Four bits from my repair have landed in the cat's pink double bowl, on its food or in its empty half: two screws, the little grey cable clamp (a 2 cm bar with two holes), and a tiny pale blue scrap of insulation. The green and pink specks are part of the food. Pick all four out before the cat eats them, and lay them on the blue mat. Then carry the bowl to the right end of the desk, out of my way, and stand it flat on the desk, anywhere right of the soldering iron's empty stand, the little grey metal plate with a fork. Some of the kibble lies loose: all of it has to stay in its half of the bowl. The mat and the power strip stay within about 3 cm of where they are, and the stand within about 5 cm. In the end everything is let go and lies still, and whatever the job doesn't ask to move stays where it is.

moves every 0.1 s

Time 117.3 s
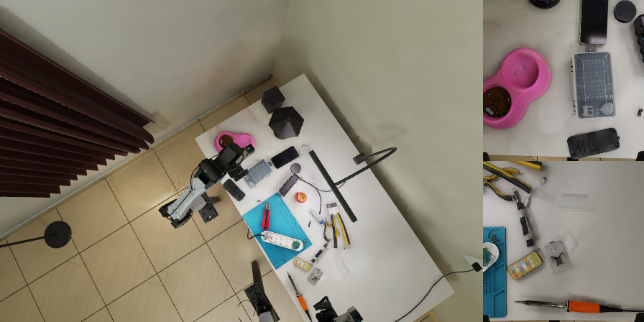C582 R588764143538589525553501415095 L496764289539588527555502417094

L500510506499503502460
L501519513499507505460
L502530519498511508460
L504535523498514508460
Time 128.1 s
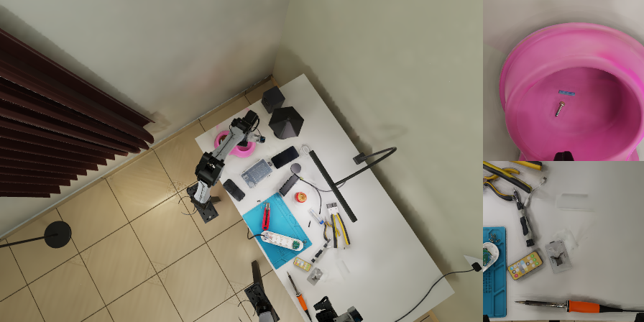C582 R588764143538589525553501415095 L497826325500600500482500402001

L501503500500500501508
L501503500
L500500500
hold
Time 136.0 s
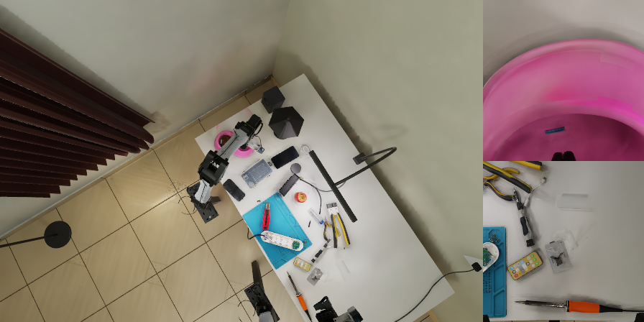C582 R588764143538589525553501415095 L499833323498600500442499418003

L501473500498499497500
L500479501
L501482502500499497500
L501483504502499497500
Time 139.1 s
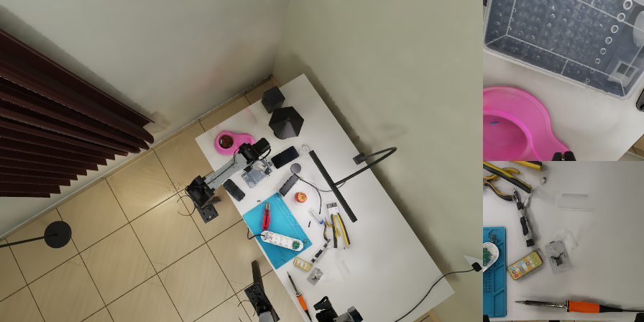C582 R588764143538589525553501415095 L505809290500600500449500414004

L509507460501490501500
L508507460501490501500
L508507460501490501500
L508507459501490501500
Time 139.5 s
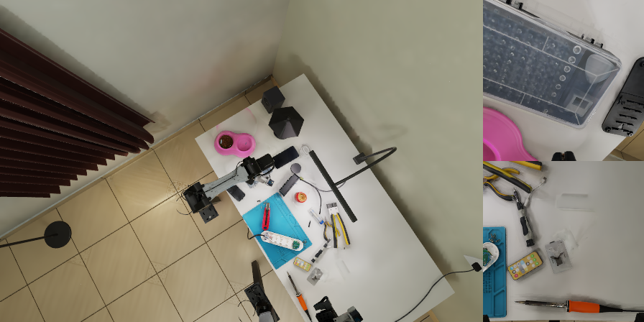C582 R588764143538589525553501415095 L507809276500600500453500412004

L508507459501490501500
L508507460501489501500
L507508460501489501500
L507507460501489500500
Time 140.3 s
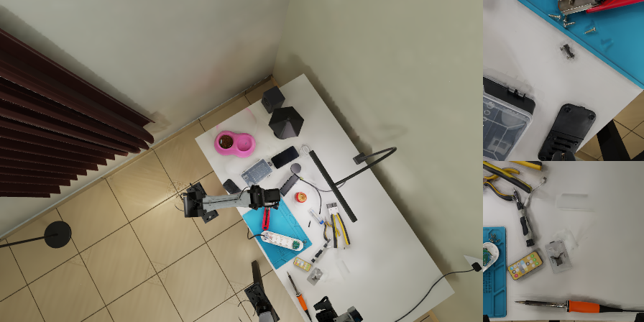C582 R588764143538589525553501415095 L512810248500600501462501407004

L508510459501489501500
L508515460501489501500
L509519461501488501500
L509530468501489502500
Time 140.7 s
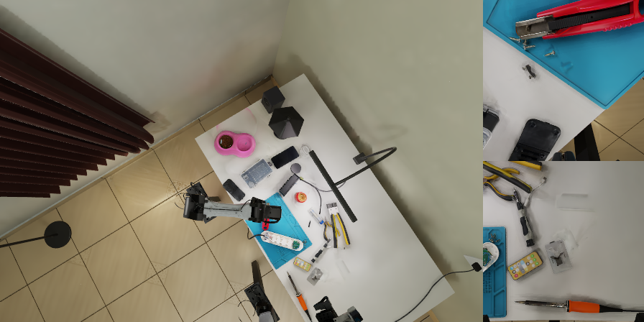C582 R588764143538589525553501415095 L514811234501600500468501405004

L507540474501490502500
L504549485501492502500
L504550493502494501500
L506539497502496500500
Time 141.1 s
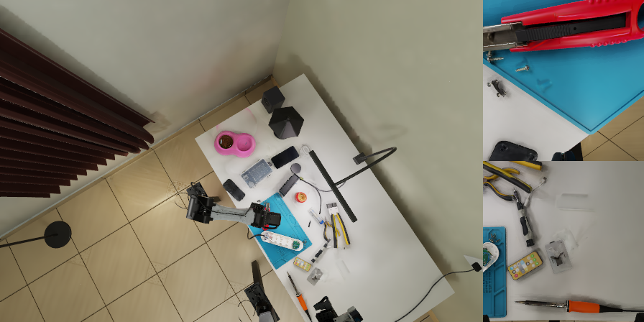C582 R588764143538589525553501415095 L513822229498600500473500404004

L507534499502498499500
L507531499
L503529499
L502528500
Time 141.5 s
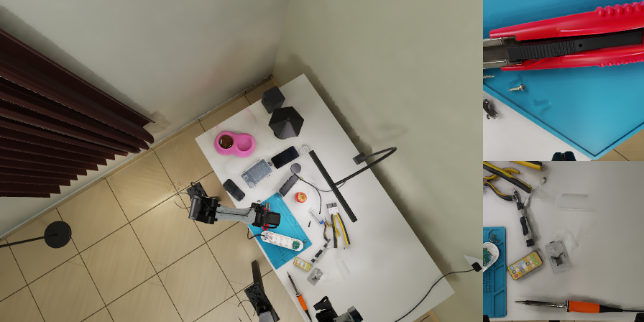C582 R588764143538589525553501415095 L514828229499600500474500403004

L501525500
L501524500
L500522500
L500521500
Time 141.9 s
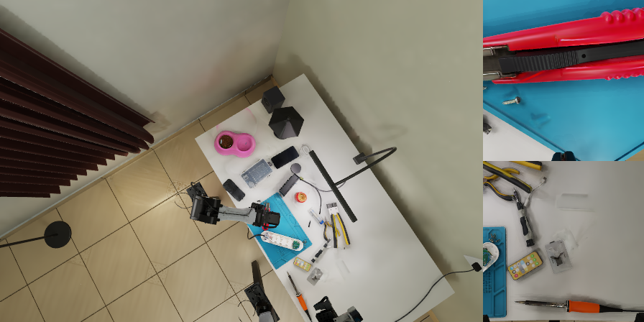C582 R588764143538589525553501415095 L515832229500600500474500403004

L500521500
L498522500
L497522501502499502500
L497519501502499502500
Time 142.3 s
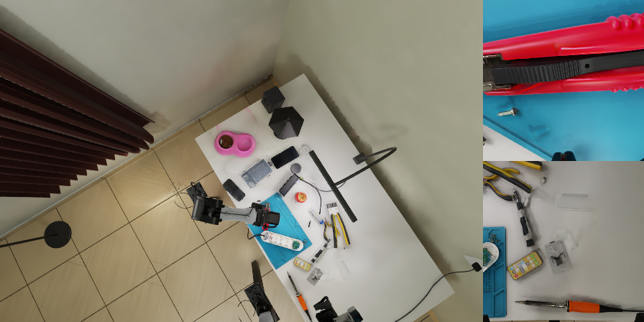C582 R588764143538589525553501415095 L515835229501600500474500403004

L498516500
L498514500
L497513501502499502500
L496513501502499503500
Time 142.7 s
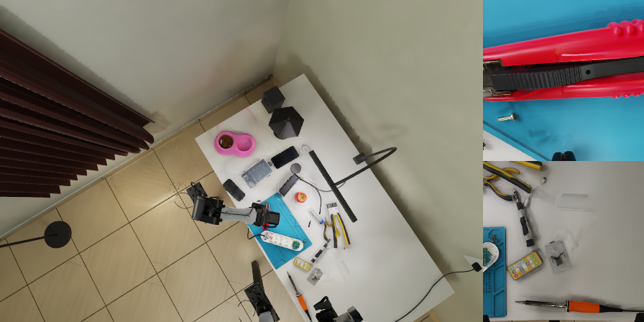C582 R588764143538589525553501415095 L515835229501600500474500403004

L496513501502499503500
L496511501502500502500
L498506501
hold
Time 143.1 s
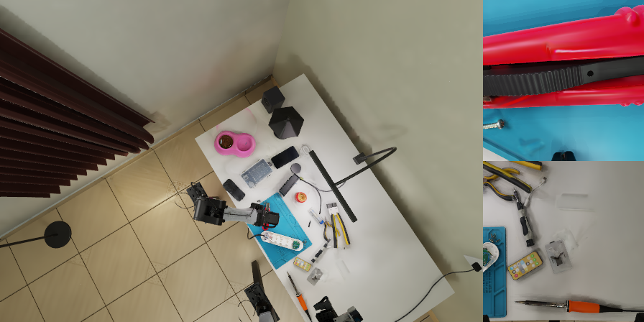C582 R588764143538589525553501415095 L514838229499600500475500403004

hold
hold
hold
hold
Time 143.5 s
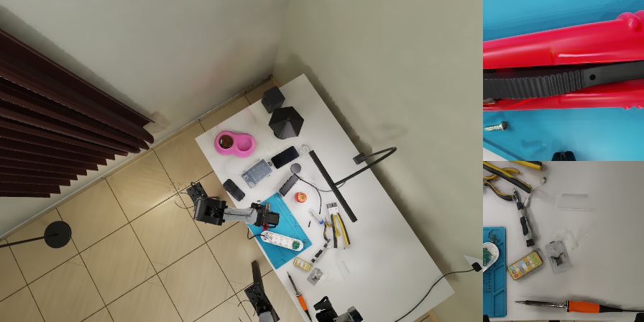C582 R588764143538589525553501415095 L514838229499600501475501403004

hold
L500500500500500501514
L500499500500500501506
L501492499
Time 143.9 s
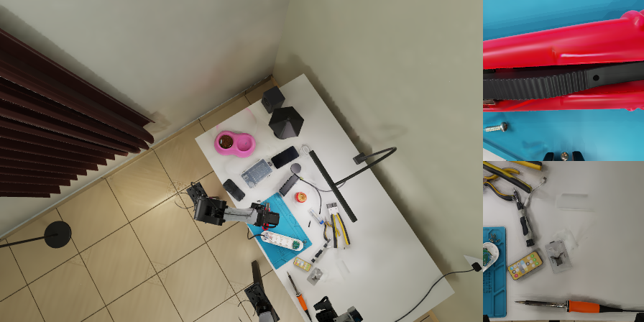C582 R588764143538589525553501415095 L514839229499600501475501403011

L502484499
L502471499
L502461499
L499452502
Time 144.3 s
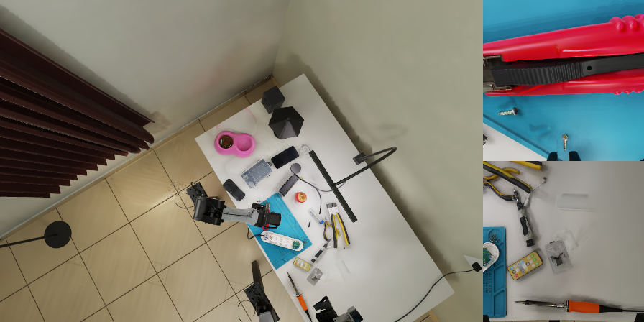C582 R588764143538589525553501415095 L515833229499600502475501403009

L496449505
L491451513500499500500
L487455520500498501500
L483463530500492501500
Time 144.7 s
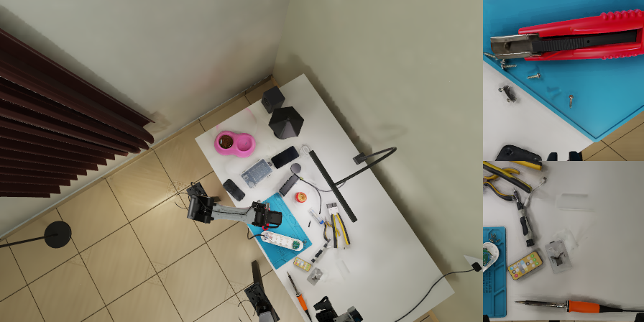C582 R588764143538589525553501415095 L515820232500600501478501403009

L481468535500488501500
L480476538500487501500
L481481539500487500500
L482486540500487499500
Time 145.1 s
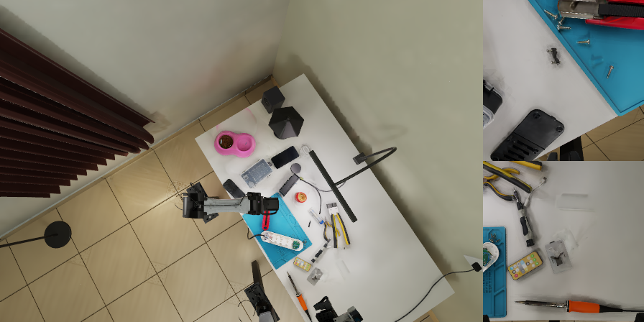C582 R588764143538589525553501415095 L511814243499600501492501400009

L481490539500488499500
L479494539500489500500
L479497538499490501500
L479497538499490500500
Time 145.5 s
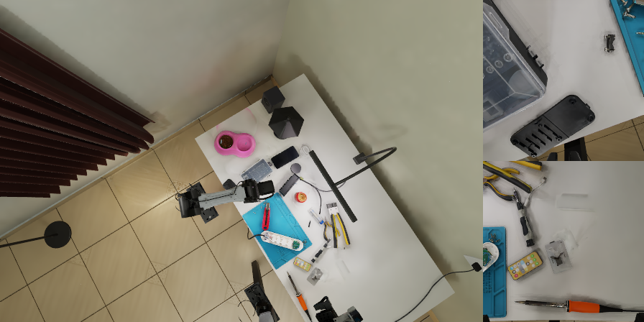C582 R588764143538589525553501415095 L506813258499600501510501401009

L480497538500491500500
L480496537500491499500
L481496536500491499500
L481496537500491499500
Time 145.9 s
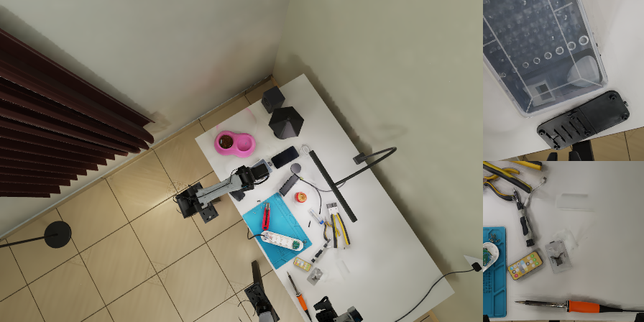C582 R588764143538589525553501415095 L500813271498600501525501403009

L482496537500491499500
L483496537500491499500
L485496538500491499500
L487496540500490499500
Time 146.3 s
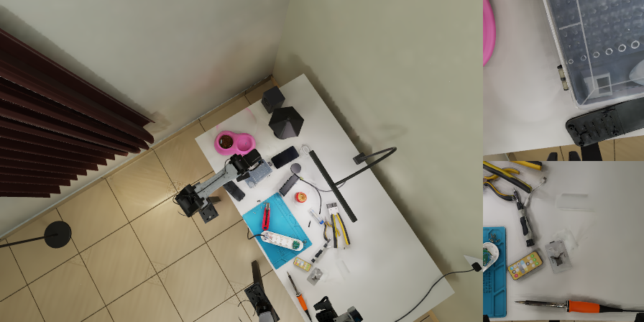C582 R588764143538589525553501415095 L494813283498600500539501408009

L487495540500490499500
L487495540501490499500
L487495540501490499500
L486495540501490499500
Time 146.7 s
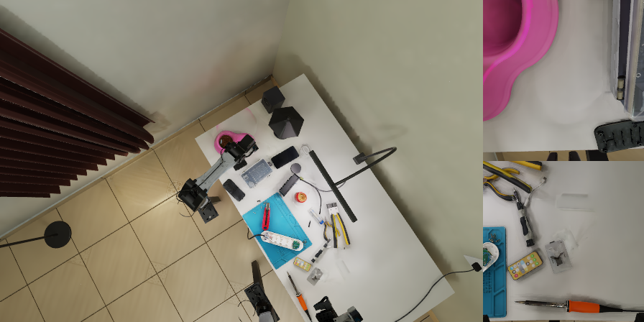C582 R588764143538589525553501415095 L490813296498600500551501414009

L486496540500490499500
L485498540500490499500
L485501539500490499500
L485507537500488499500
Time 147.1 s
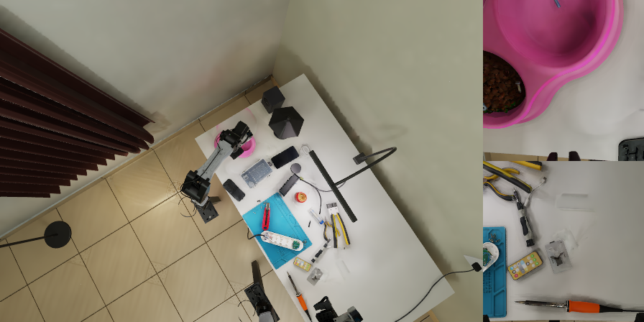C582 R588764143538589525553501415095 L485814309498600499563501422009

L487511534501487499500
L492508525501490499500
L496510520502494498500
L498511517503497498500
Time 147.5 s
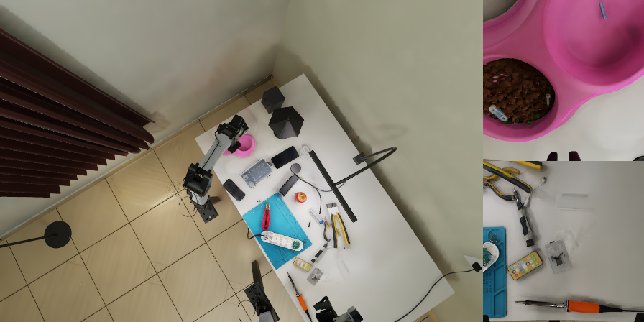C582 R588764143538589525553501415095 L482819316497600498569501428009

L498514516502498498500
L496515513
L496515508
L497513504
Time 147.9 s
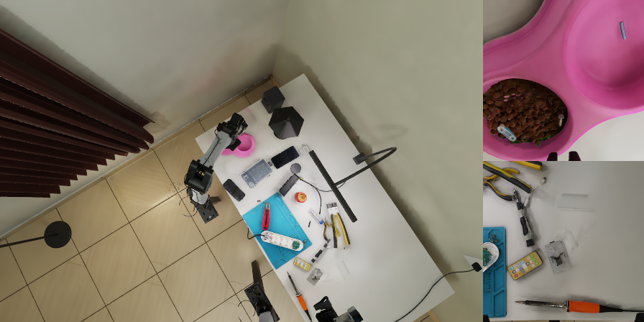C582 R588764143538589525553501415095 L482823319498600500571501429009

L497512502
L497512502
L497512502
L497512502
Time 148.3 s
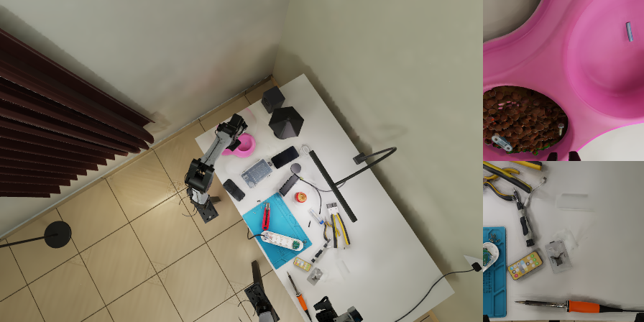C582 R588764143538589525553501415095 L482826319498600500571501429009

L497509501
L497506501
L497504501
L497503501
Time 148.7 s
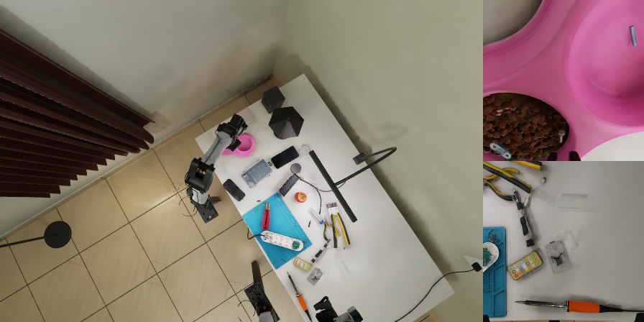C582 R588764143538589525553501415095 L482827319498600500571501429009

L496503500
L496503500
L497503499
L498502499
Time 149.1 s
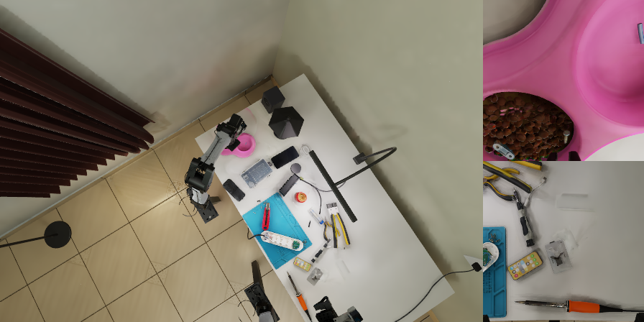C582 R588764143538589525553501415095 L481827320498600500571501429009

hold
hold
hold
L500502500497503497500
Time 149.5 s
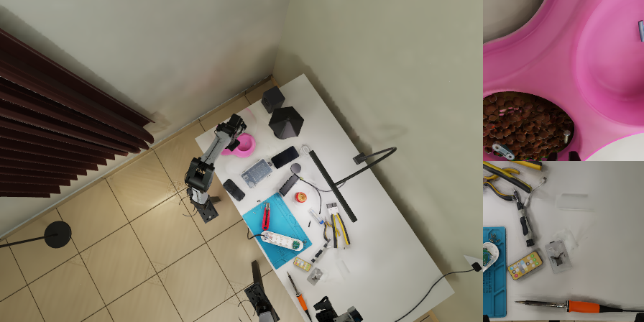C582 R588764143538589525553501415095 L481828320498600499570501429009

L499503500495506494500
L499505500493507492500
L501503501493508491500
L504502501495507493500
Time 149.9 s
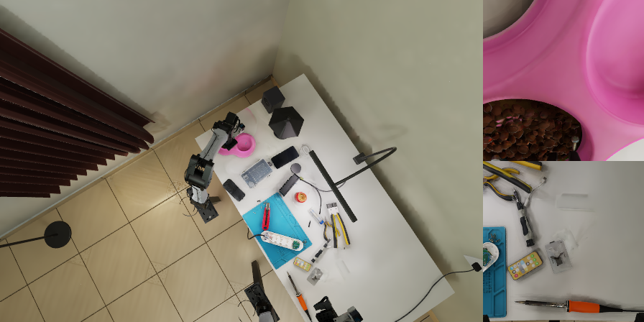C582 R588764143538589525553501415095 L479831320503600493567492426009

L506501501497505495500
L506501502499503497500
L506499502500502497500
L505498503
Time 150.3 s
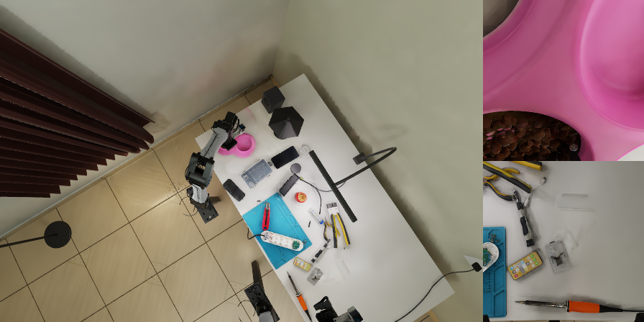C582 R588764143538589525553501415095 L479832319504599490564490424009

L505497503
L505497503
L505497503
L504497503
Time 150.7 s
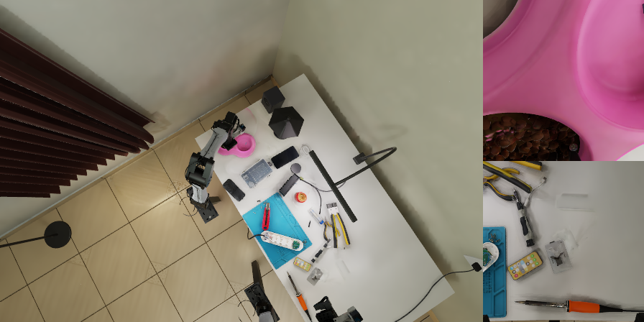C582 R588764143538589525553501415095 L479832319505599490563489423009

L504497503
L503497503
L502497503
L501498502
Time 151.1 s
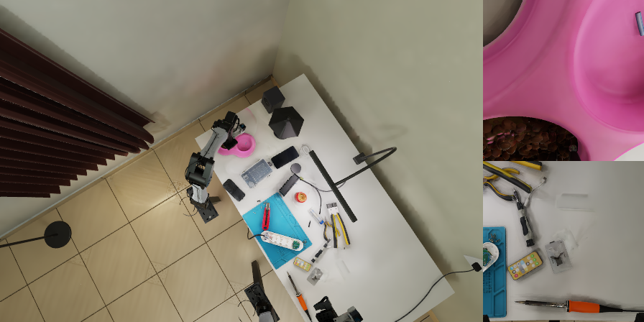C582 R588764143538589525553501415095 L480832320507599491563488423009

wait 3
L501500498
L503500496
L503501496
L502501496
L501504496
L501507496
L501509496
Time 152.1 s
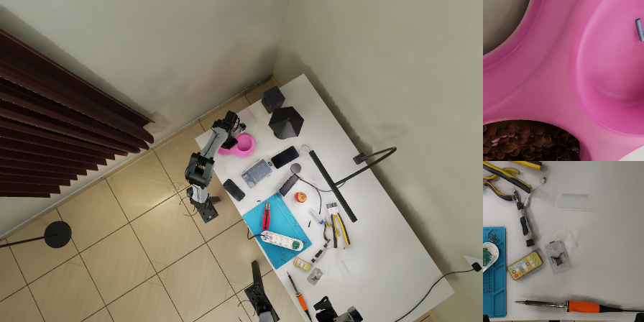C582 R588764143538589525553501415095 L481832321507599492563489423009

L500511494
L500510494
L500508493
L500506494
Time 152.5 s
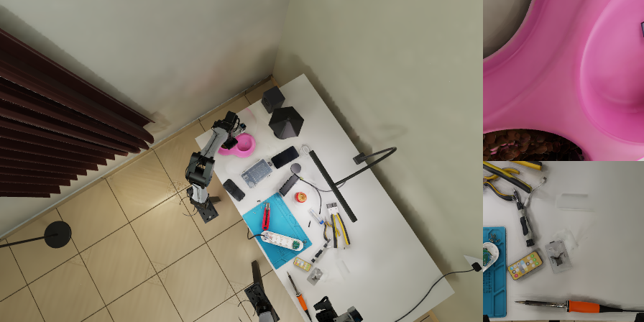C582 R588764143538589525553501415095 L481833321507599492563489423009

L500506493
L500506493
L500506493
L500506493
L500505493
L500505493
L500505494
L500505494
L500505494
L500505494
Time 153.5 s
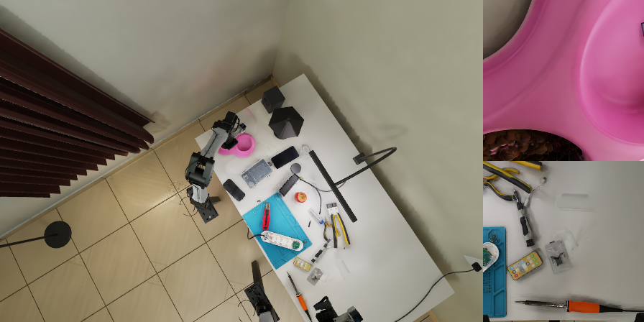C582 R588764143538589525553501415095 L481833321508599493563489423009

L500505494498500501495
L500504494498500501495
L500504493
L500504492
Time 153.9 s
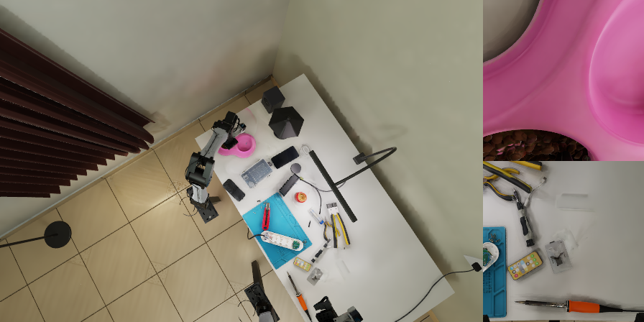C582 R588764143538589525553501415095 L481833321507600493563490423000

L500504492
L500504492
L500504492497500501500
L500504492497500501500
L500504492497500501500
L500504492497500501500
L500504492497500501500
L500504492497500501500
L500504492497500501500
L500504492497500501500
L500504492497500501500
L500499494497500501500
L500495496497501501500
L499490497500501504500
L498486499504500507500
L497483501506500508500
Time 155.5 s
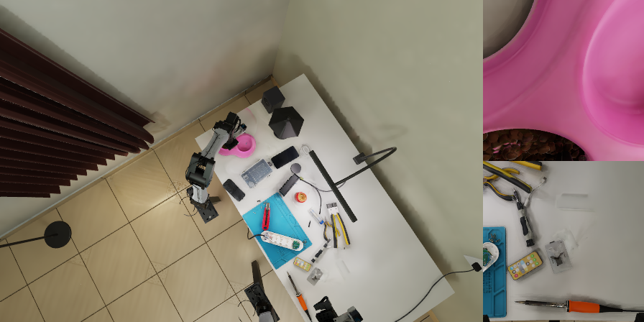C582 R588764143538589525553501415095 L481833320504600494563492423000

L495480503508500508500
L494481505507499505500
L493481507507499503500
L494482507506498502500
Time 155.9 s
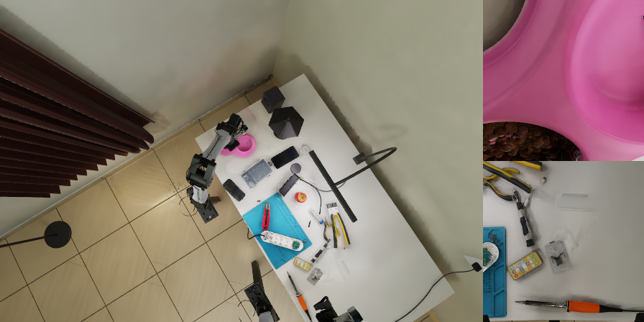C582 R588764143538589525553501415095 L481832320500600495563497422000

L495484507505499502500
L496484507505499501500
L496484507505499501500
L497485507505499500500
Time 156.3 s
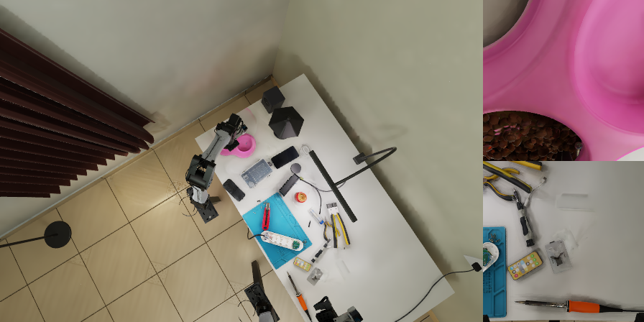C582 R588764143538589525553501415095 L480831320499600497563498423000

L499488507504499500500
L500493506
L501497504
L501499502
